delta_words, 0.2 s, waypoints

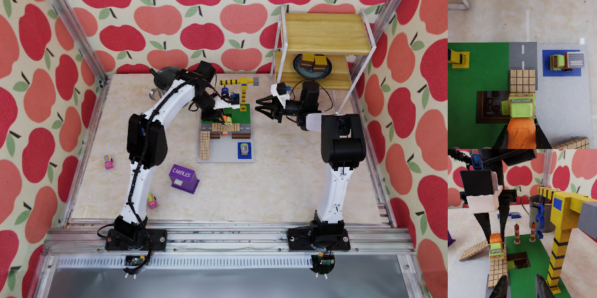R 120 809 633, -98 8 18, 18 0 98, 28. L -19 848 604, 50 87 0, -1 0 -100, 24. Camera 968, -1 87 48, 100 1 0

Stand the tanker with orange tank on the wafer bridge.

R tipaway 0 open 1 L down 2 tipaway 0 close 11
